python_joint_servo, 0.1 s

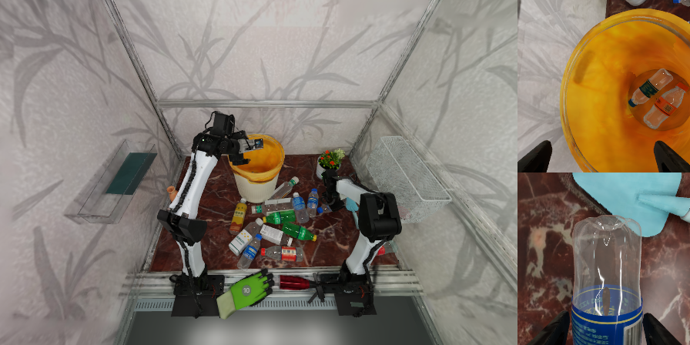R joints 3 107 69 -46 20 73, 353 -339 35, 11 -32 -94, -94 -34 0, 62. L joints -19 109 132 -67 15 69, 436 105 363, 58 -48 -66, -78 -10 -62, 85. Camera -122 68 888, 64 -1 -77, -1 -100 1
right.servo_j([0.052, 1.872, 1.210, -0.809, 0.344, 1.278])
right.gripper.move(0.062)
left.servo_j([-0.335, 1.902, 2.310, -1.163, 0.258, 1.208])
left.gripper.move(0.085)

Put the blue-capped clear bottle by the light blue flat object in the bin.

right.servo_j([0.048, 1.897, 1.209, -0.792, 0.334, 1.274])
right.gripper.move(0.053)
left.servo_j([-0.362, 1.839, 2.253, -1.197, 0.285, 1.189])
left.gripper.move(0.086)
